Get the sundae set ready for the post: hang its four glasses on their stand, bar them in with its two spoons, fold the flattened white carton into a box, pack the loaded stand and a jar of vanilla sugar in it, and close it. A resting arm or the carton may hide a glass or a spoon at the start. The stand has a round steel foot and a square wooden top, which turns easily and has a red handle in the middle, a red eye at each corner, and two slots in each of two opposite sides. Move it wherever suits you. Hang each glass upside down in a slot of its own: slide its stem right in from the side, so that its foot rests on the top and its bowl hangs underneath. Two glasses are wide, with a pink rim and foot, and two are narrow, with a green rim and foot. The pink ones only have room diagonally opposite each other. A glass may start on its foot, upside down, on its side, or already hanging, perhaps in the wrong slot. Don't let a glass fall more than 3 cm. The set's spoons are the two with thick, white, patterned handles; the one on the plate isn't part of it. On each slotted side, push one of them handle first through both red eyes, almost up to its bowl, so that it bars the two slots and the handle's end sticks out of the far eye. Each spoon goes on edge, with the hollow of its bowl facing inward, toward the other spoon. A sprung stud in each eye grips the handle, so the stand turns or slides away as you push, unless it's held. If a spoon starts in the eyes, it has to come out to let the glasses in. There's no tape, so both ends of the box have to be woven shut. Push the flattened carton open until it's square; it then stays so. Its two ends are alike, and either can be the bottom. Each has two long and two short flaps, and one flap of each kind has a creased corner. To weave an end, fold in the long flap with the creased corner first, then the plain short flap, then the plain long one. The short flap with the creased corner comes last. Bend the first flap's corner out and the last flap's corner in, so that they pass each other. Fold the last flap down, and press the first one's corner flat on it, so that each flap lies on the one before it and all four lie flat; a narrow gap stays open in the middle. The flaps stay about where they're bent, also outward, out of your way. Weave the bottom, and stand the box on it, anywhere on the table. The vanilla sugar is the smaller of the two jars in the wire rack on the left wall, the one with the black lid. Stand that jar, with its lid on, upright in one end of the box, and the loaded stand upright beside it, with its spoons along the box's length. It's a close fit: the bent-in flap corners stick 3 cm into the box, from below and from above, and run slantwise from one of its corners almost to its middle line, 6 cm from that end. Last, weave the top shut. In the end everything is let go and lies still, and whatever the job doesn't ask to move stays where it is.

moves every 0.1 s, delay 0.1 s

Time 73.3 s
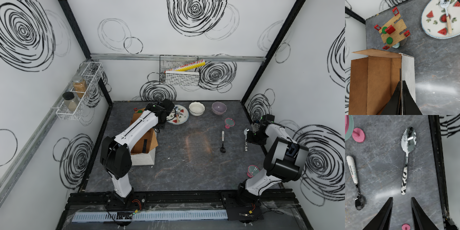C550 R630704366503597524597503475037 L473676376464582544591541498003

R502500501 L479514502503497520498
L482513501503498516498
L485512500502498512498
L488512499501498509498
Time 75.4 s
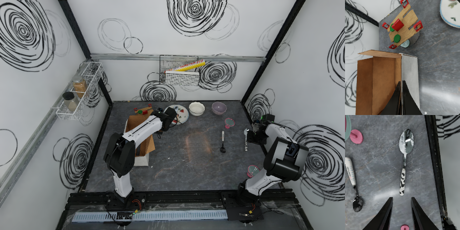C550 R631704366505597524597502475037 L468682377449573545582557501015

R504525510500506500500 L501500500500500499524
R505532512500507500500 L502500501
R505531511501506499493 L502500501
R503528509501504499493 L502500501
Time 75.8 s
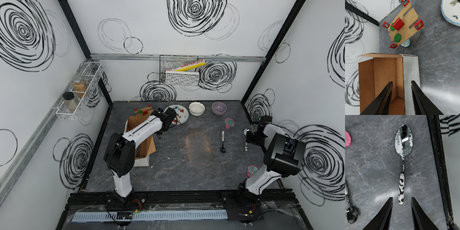C550 R633713369505597522595502470035 L468682376448573545582558501039

R502520507501502499495 L507493496
R500515507 L512485491
R499510504 L518475485
R498507502 L520470481
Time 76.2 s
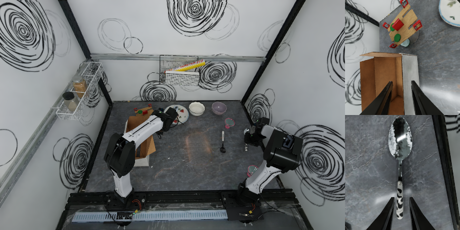C550 R634718371506597523595502468030 L471679375450573546582557500039

R497504500 L509468480
R496504498 L498469480499498499500
R496504498 L482465479499498497500
R496505497 L473458477500498495500
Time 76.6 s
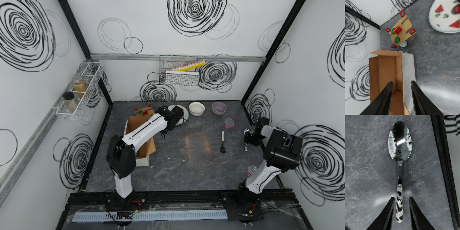C550 R634718372506597524595502468030 L475670371451573547583556499039

R496504498 L462454472504500491500
R498503498 L454456468506501489500
L445473462508504489500
L443488460509506489500
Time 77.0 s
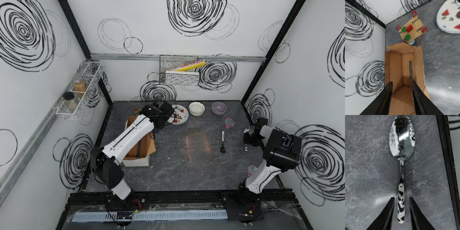C550 R633719371506597523595502468030 L460657361456574551587549505039

L450505466509508490500
L460510474511509490500
L473521485511509492505
L482529492510509495505
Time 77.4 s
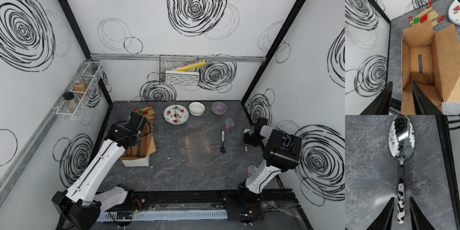C550 R633719371506597523595502468030 L441662347462573557591541507041

L491527499509509496500
L496520504508508497500
L502505508508507497500
L505497510507506497500
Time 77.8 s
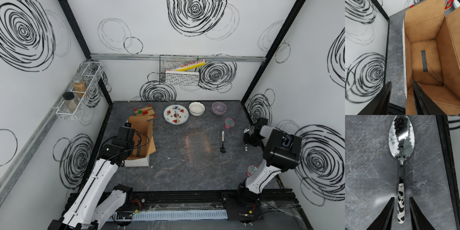C550 R633719371506597523595502468030 L437672343465572560591540504043

L506494509507505497500
L505495507506503497500
L504496505505502497500
L504496504504502497500
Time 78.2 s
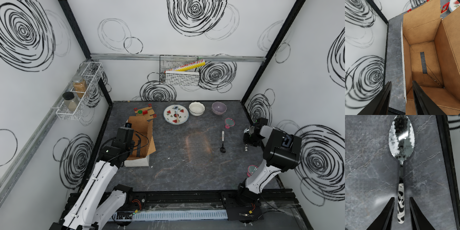C550 R633719371506597523595502468030 L437671345468570563592540503043

L503497503503502498500
L502498502
hold
hold
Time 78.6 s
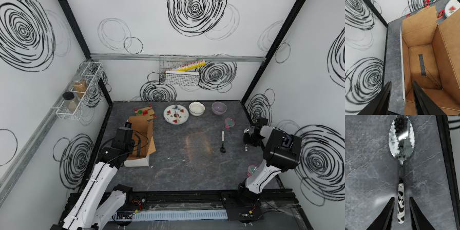C550 R633719371506597523595502468030 L438670346470569566593538502043

hold
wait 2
R500500500500500500494
R500500500500500500494
R500500500500500500488
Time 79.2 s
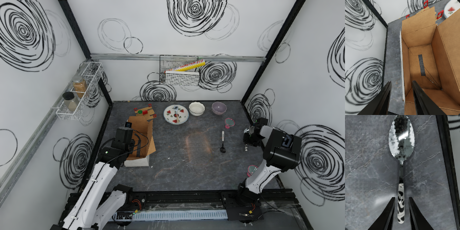C550 R633719371506597523595502468025 L438670346470569566593538502043

R500500500500500500488
R500500500500500500489
R500500500500500500491
R500500500500500500493
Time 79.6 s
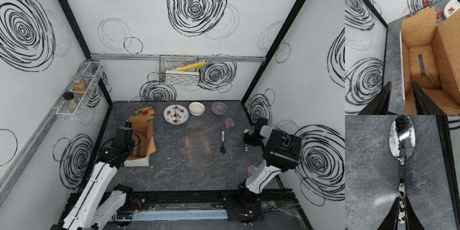C550 R633719371506597523595502468010 L438670346470569566593538502043

R500500499500500500494
R499501498
R499501498
R499501498
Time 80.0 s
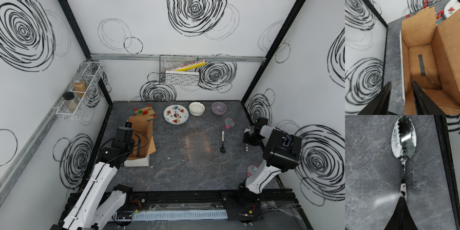C550 R633719372506597524595502468000 L438670346470569566593538502043

R499501498
R499501498
R499501498
R500501498
R500501498
R499501498
R499501498
R500501498
R500501498
R499501498
R499501498
R499501498
R500501498
hold
R499501498499500500528
R499501498499500500528
R500501498499500500516
R502501498
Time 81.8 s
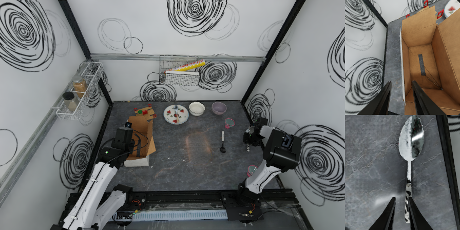C550 R633719372506597524595502468027 L438670346470569566592538502043

R502501499
hold
R502504500
R502508500
R501508500
R500508499
R500508499
R501507499
R501507499499500500494
R501507499499500500494
R500507499500500500488
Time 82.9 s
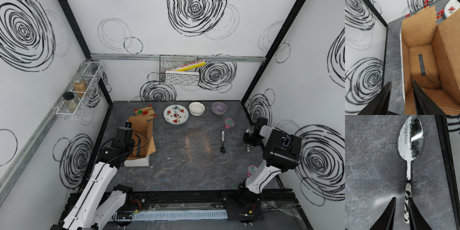C550 R634719371507597524595500468022 L438670346470569566592538502043

R498507499500500501488
R497507500500500502490
R495507500500499503493
R494507501500499504495
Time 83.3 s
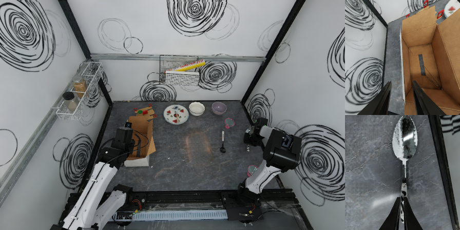C550 R635719371511597523594497467004 L438670346470569566592538502043

R493507501500499505500
R494507500500499504500
R494507500500499504500
R494507500500499504500
R494507500500499504500
R494507500500499504500
R494507500500499504500
R494507500500499504500
R494507500500499504500
R494507500500499504500
R494507500500499504500
R494507500500499504500
R494507500500499504500
R494507500500499504500
R494507500500499504500
R493507500500499504500
R494507500500499504500
R495501500500499504506
R497495500500499504506
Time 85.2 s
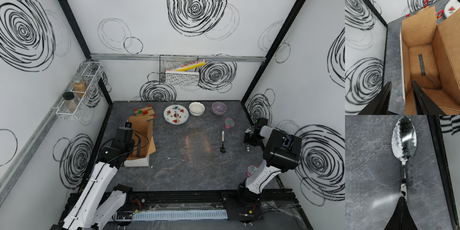C550 R635719371511597523594498467000 L438670346470569566592538502043

R498489500500499504506
R500484502500499503506
R500484503501499503530
R502485506503499501529
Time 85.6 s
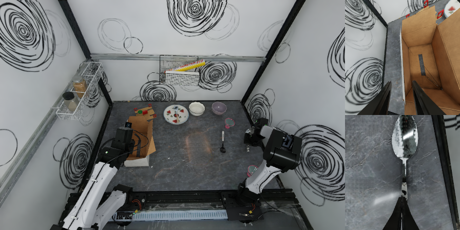C550 R634719368507598519594500467017 L438670346470569566592538502043

R504485511505499500515
R505485512506499499500
R505484513506499499500
R505484514506499499500
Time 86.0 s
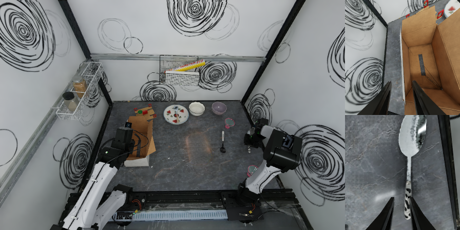C550 R633719367506598517594500467031 L438670346470569566592538502043

R506484515507499499500
R505486513506499498500
R503491509505499498500
R502493506504499498500
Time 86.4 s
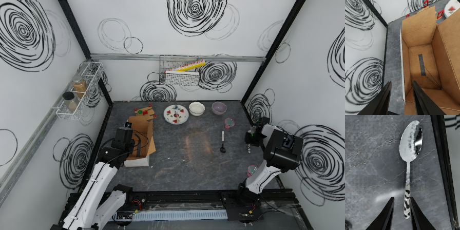C550 R634717370506598520595501467031 L438670346470569566592538502043

R502494506503499499500
R501495504
R501498502
hold
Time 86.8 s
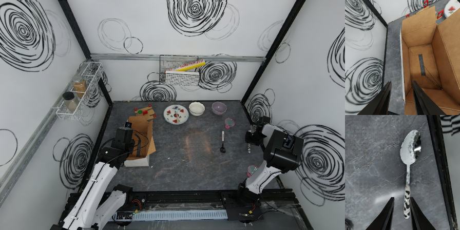C550 R635716371506597522595501468031 L438670346470569566592538502043

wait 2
R504501495
R507503489
R507507488
R503512488
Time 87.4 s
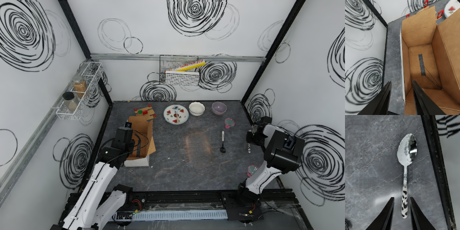C550 R637714370507597524595501468031 L438670346470569566592538502043

R498518490
R496519493
R497520494
R497521494
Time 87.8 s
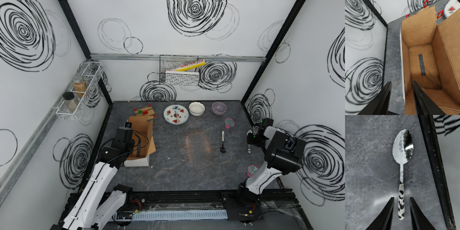C550 R638716370508596526595501468031 L438670346470569566592538502043

R496520493497500502500
R496520492496500502500
R495519491496501502500
R495518491495501502500
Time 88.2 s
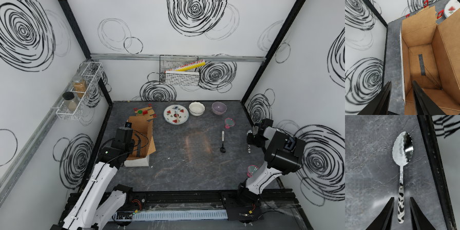C550 R638717370509596527595500468031 L438670346470569566592538502043

R495518490495501503500
R495517491495501503500
R496515492495500502500
R497509494497500501500
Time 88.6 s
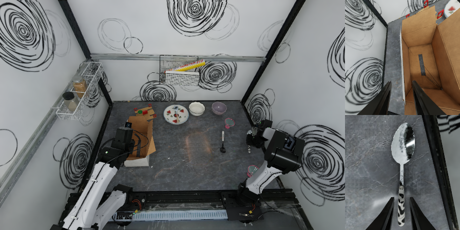C550 R637720368507597524595501468031 L438670346470569566592538502043

R499503497
hold
hold
hold
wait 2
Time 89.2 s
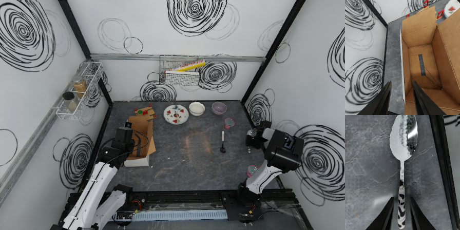C550 R637721368507597524595501468031 L438670346470569566592538502043

hold
hold
R499501499499500501494
R499501499499500501494
R499501499499500501488
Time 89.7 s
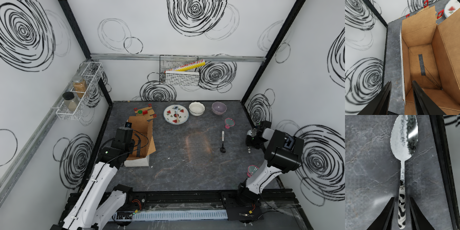C550 R637721368506597524595502469027 L438670346470569566592538502043

R500501499499500500488
R500501499499500500488
R501500499499500500490
R501500499499501500492
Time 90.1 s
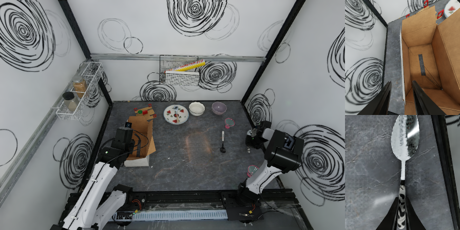C550 R636721368506597524595502469013 L438670346470569566592538502043

R501500499499501499493
R501500499499500499495
R501500499499501499495
R502500498499501499504
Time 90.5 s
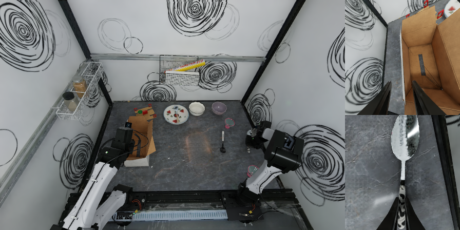C550 R636721368505597524595502469013 L438670346470569566592538502043

R502500499
R502500498
R502500499
hold
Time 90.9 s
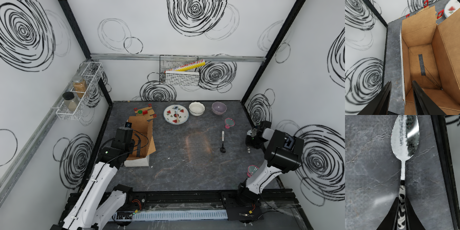C550 R637721368506597524595502468013 L438670346470569566592538502043

hold
hold
hold
hold
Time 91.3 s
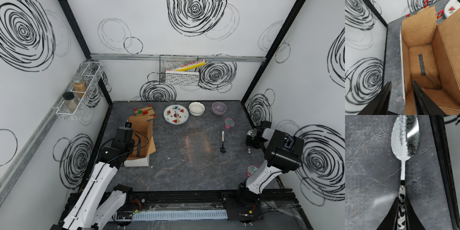C550 R637721368507597523595501468013 L438670346470569566592538502043

R499490501
R499479501
R498467501
R496456503503498501500
R486455503506495500500
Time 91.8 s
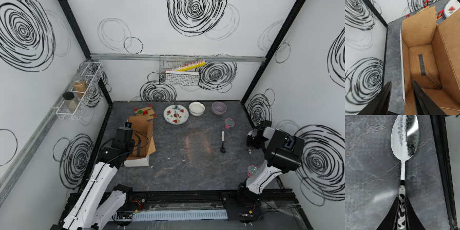C550 R637718365506598517594500467013 L438670346470569566592538502043

R477458501507491500500
R458466492507485501500
R443473485505479502500
R430477478504474502500
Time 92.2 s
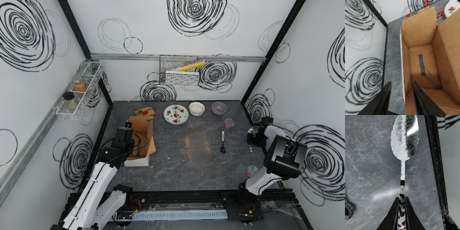C550 R631709363507598520596499474013 L438670346470569566592538502043

R427476478505472502500
R425479477505469503500
R424482475505467504500
R423488474504463504500
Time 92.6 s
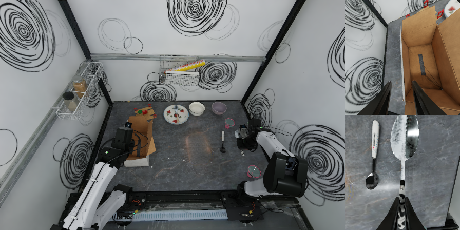C550 R606703353501598521600498506013 L438670346470569566592538502043

R422492473503460505500
R422494472503458505500
R423495471502457506500
R422494470502457506500
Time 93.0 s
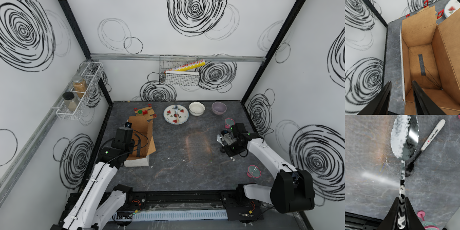C550 R583702343493598518588498548013 L438670346470569566592538502043

R422494470502458506500
R422494470502458507500
R423494470501459507500
R422494472501461508500
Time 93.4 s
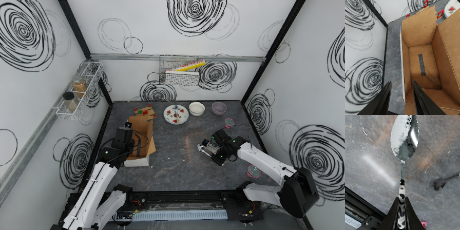C550 R561703332487599510558499582013 L438670346470569566592538502043

R418492475502463509500
R416494476502468511500
R415497476502472511500
R415500475501476511500
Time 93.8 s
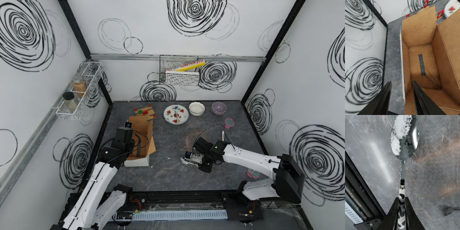C550 R540705322486599503524500597013 L438670346470569566592538502043

R415501474501479511500
R423499478500483512500
R432498480500487511500
R450500487499492511500
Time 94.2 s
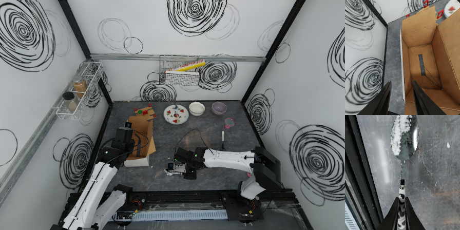C550 R520710314485599500503500600013 L438670346470569566592538502043

R462504490499494510500
R474507494499497509500
R479508495499498509500
R483508495499498509500
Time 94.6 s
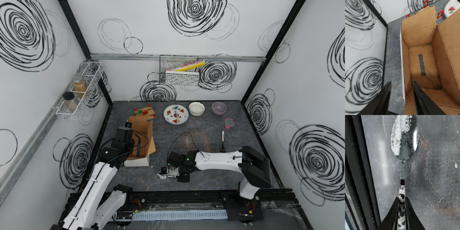C550 R514714313483599500500500600013 L438670346470569566592538502043

R486510495498498508500
R487508495498498507500
R486506495498498507500
R487504495498498508500
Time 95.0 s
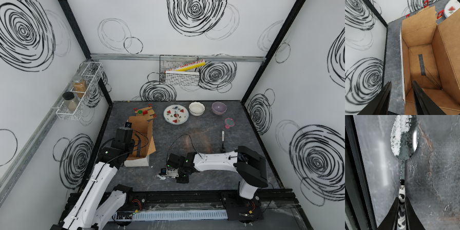C550 R514719313482598500500500600013 L438670346470569566592538502043

R487504494498498508500
R488501494498498507500
R489500494498498506500
R491499493497498505500
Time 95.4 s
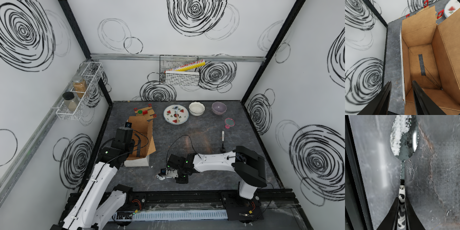C550 R513720314480598501500499600013 L438670346470569566592538502043

R492499493497498505500
R492498493497498505500
R492498493497498505500
R493498493497498504500
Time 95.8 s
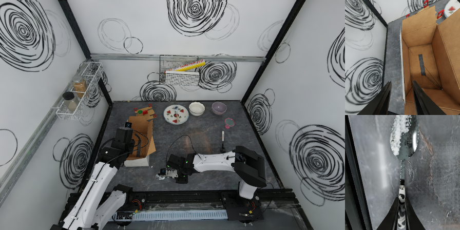C550 R512720314479598501499499600013 L438670346470569566592538502043

R494498494498498503500
R495497496499499503500
R497498498
R498498500
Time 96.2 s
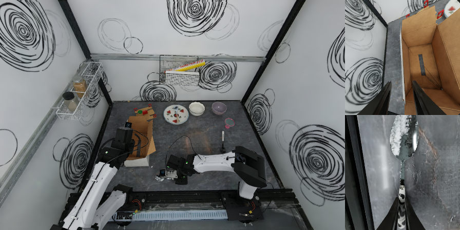C550 R511721312477597498498501600013 L438670346470569566592538502043

R498497501
R499497501
R499497501
R499497501
R499497501
R499497501
R499497501
R499497501
R499497501
R500498501
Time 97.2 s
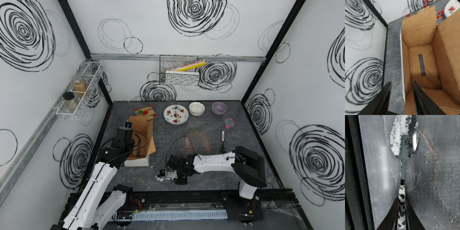C550 R511720312476597498498501600013 L438670346470569566592538502043

hold
hold
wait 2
L500505503500498502500
L500510507500496505500
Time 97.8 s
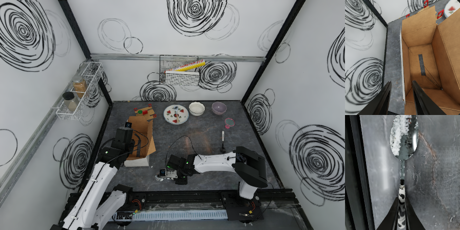C550 R510720312476597498498501600013 L438670346470569566592538502043

L498514510500496506495
L497519513500496506495
L494518513501496504489
L494514514502497502491
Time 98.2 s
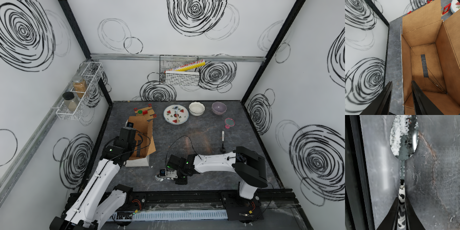C550 R510720312476597498498501600013 L438674349464568564590544504036

L493512514502498501488
L493511514502499501492
L497509510
L501507506
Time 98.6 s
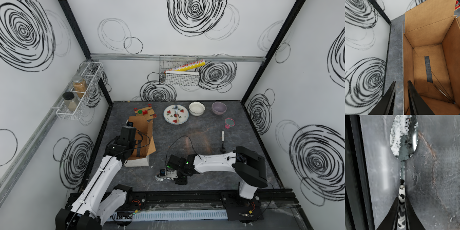C550 R510720312476597498498501600013 L435678352461567563589545508024

L503505504500502499494
L503505502500502499494
L502506501499501499488
L502506501499501499490
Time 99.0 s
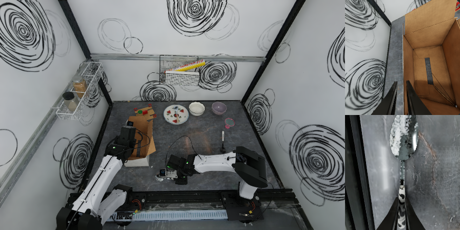C550 R510720312476597498498501600013 L435677353461566564589545507017

L501505500499501499492
L501504500499501499494
L501502500500500500495
hold
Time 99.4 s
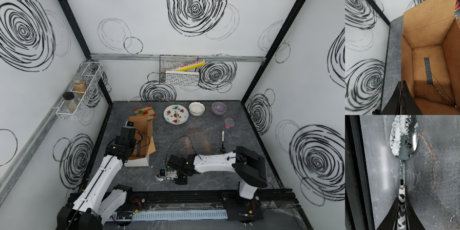C550 R510720312476597498498501600013 L435678353462567564589544507003

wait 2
L498501499500500493504
L496501499500500487500
L494500499501501478500
L497500499501503471500
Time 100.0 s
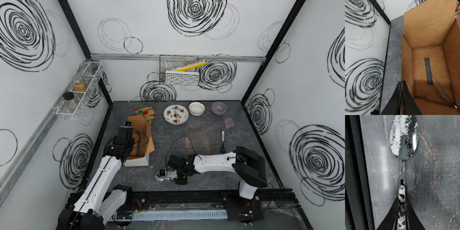C550 R510720312476597498498501600013 L432678353465568564592538510003

L502500499502505466500
L508501500502508463500
L513501500502510461500
L515502501503510460500
